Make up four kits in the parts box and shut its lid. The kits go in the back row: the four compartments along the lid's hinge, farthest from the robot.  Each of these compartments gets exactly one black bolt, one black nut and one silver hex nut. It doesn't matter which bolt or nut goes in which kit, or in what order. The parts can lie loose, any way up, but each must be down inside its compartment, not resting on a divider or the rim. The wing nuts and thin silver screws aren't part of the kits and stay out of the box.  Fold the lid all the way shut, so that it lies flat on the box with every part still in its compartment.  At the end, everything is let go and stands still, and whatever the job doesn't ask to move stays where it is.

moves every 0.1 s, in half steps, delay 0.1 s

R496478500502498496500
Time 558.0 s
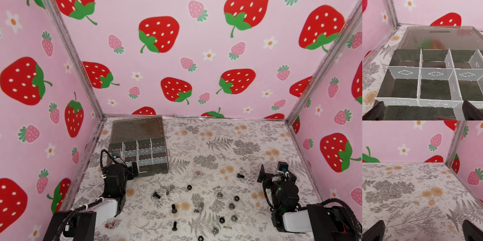C548 R601696353524521595597491478095 L429699361481542589598502519095

R490456500504496492500
R478454503489492478460
R466464505475488469460
R448486508448476454464
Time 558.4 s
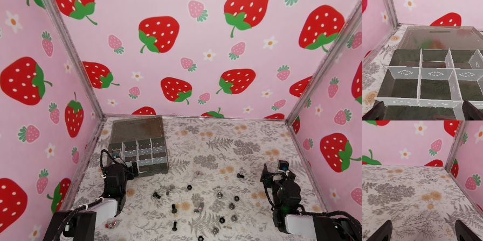C548 R599690353523520595597486480066 L429699361481542589598502519095

R442508505425470441485
R438548499401456432492
R435584489383446427500
R435592477381436429500
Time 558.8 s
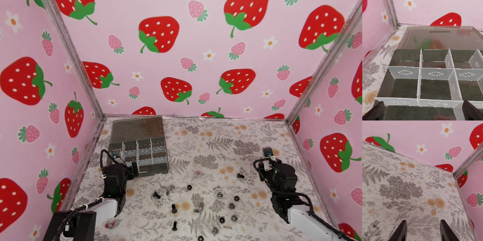C548 R589684358514539591591459504041 L429699361481542589598502519095

R430582465383426435500
R430558457396418447500
R426536457404414456500
R432538453413418468500
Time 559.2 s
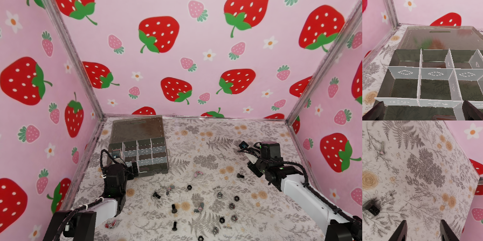C548 R579690361506576565566448555041 L429699361481542589598502519095

R438544449419422476500
R454550446431438485500
R466548447444450490500
R478538455458468496500
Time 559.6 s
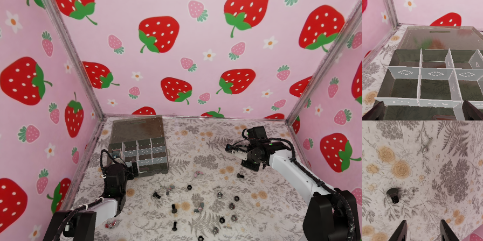C548 R570695360499593537535466587041 L429699361481542589598502519095

R484528465470480499500
R487516475480488501500
R489508480488492501500
R489502484490494502500
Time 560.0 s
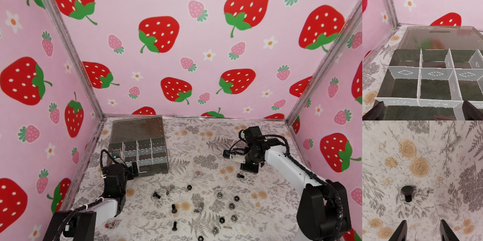C548 R569699356498597525527477594041 L429699361481542589598502519095

R489500486492496502500
R489500486492496502500
R491500488492496502500
R492500490494498502500
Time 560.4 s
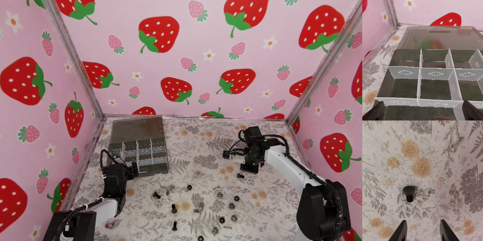C548 R569699356497597524526478594041 L429699361481542589598502519095

R494500494
R498502494
hold
hold
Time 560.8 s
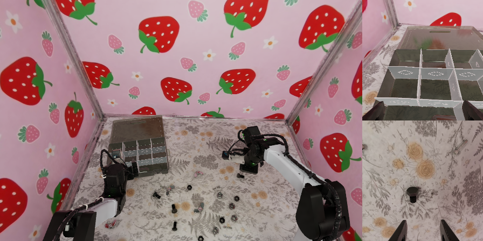C548 R568699355496598522525480595041 L429699361481542589598502519095

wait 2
R500510502498500500500
R500518500496500498500
R502544500488498497500
R502562498484496495500
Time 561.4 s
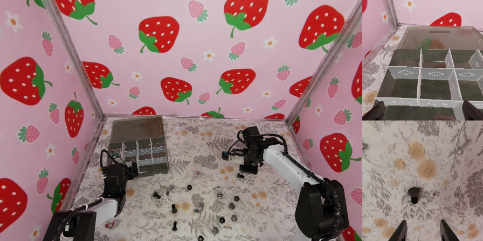C548 R568701355497598519525482595041 L429699361481542589598502519095

R502584498478496495500
R502592496476494493500
R502582500480496495500
R502566502484496497500
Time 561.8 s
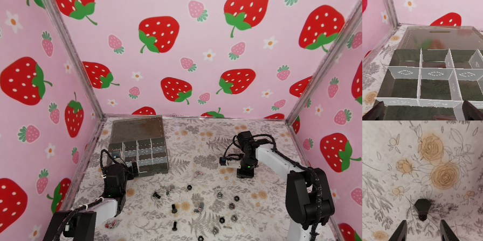C548 R568715353499600505523495597041 L429699361481542589598502519095

R500538506492498498500
R500520508
R500508506
R502504504
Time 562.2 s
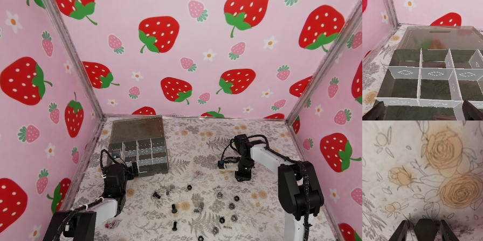C548 R568722353501600499522501598041 L429699361481542589598502519095

R502504502
R502504502
R502504500
R502504500
R502504500
R502504500
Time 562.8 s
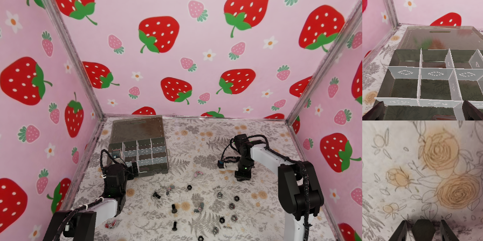C548 R568722354500600500522500598041 L429699361481542589598502519095

R502504500
hold
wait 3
R500504498498500498460
R500504498498500498460
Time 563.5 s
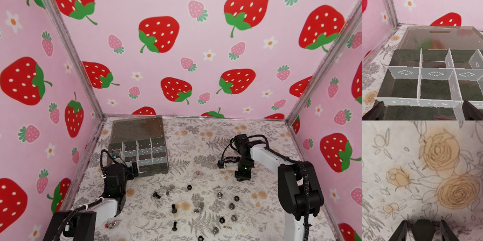C548 R568722353500600500521500598033 L429699361481542589598502519095

R502504500500500498476
R502504502500500498476
R502504502500500498476
R500462508512500501490
R499422516524500503490
R497394514530500505490
R496368508536498506490
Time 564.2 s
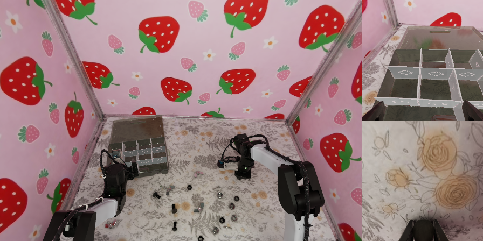C548 R567720354500600502521498598024 L429699361481542589598502519095

R478370493534492506490
R461388478528486505490
R426448463510476502490
R402498452494468496490
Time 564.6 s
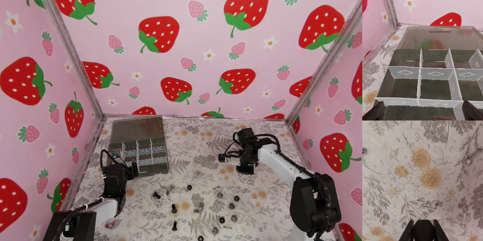C548 R563704355496598518518483597025 L429699361481542589598502519095

R380512447490462494490
R369508444492458494490
R368490452496460496490
R372476462502462500490
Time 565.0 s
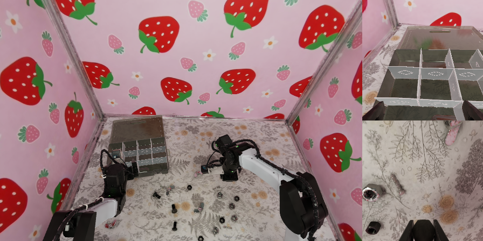C548 R543709347495599511495488599025 L429699361481542589598502519095

R397488473500470498490
R419508472494476494490
R455528478490486490490
R477536483487492489490
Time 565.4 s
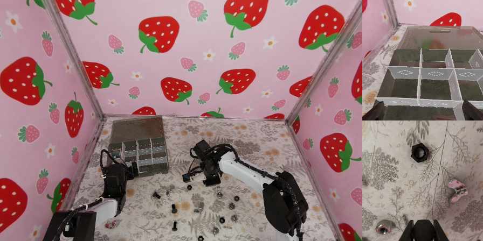C548 R524711343494599509478490597025 L429699361481542589598502519095

R495534488488496491490
R500528494490498490490
R500516496494498494490
R500506496496498494490
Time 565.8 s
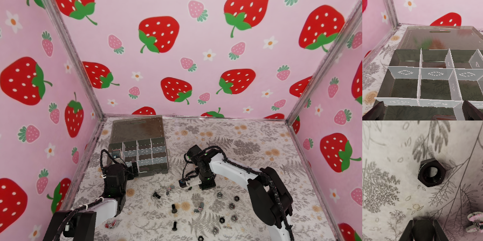C548 R522721342499600502476498597025 L429699361481542589598502519095

R500496496
R500498494
R500498496
R500498496
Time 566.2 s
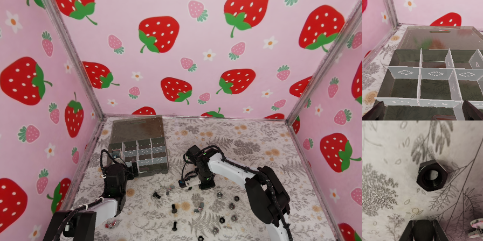C548 R522721342500600500476500597025 L429699361481542589598502519095

R500498494
R500498494
R500498496
R502498496
R500498496
R500498496
R500498496
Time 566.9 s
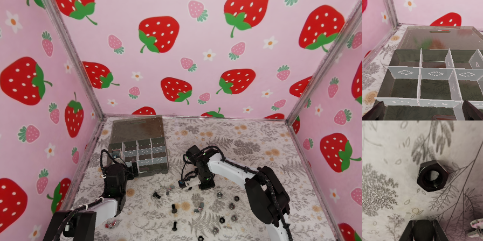C548 R522721342501600501475499597025 L429699361481542589598502519095

R502498496
R502498496
R500498496
R502498496
R502498496496500500514
R502498496496500500507
R500498496496500500506
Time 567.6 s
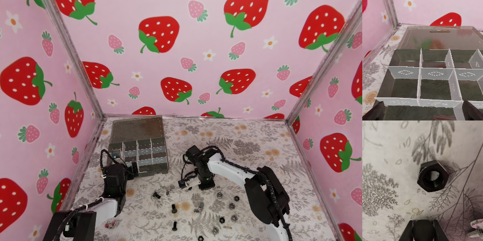C548 R522721342501600501475499597029 L429699361481542589598502519095

hold
hold
hold
hold
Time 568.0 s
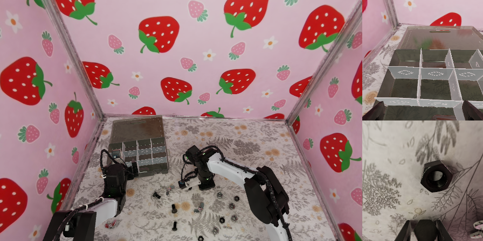C548 R523721341502600499475501597031 L429699361481542589598502519095

R494456508510500510500 L508476492504502498500
R491412514521500517500 L517452483510502494500
R491378512527500521500 L540452458501506486460
R494354510533502525500 L563466437491510478460
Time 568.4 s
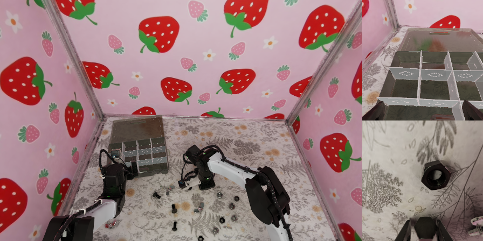C548 R522718341499600501474499597031 L430694360482540590598500519087

R508350504533506527500 L592498402467516471462
R522364497531510523500 L605524377449520468483
R552394498523528519500 L614532357435526469491
R576414505517544517500 L616528351431526471500
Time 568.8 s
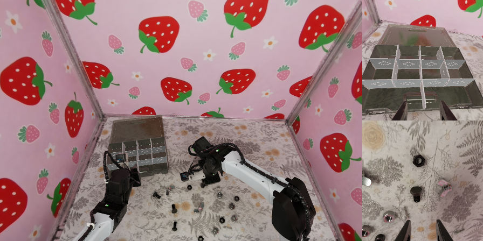C548 R522697341488598516476481595031 L446687348500547588599488507040

R619442513511572516500 L615544345419528480500
R647458518507592516500 L615562339409530486500
R665464519505610516500 L609554337413532490500
R673464522507620518500 L607536335421530487500
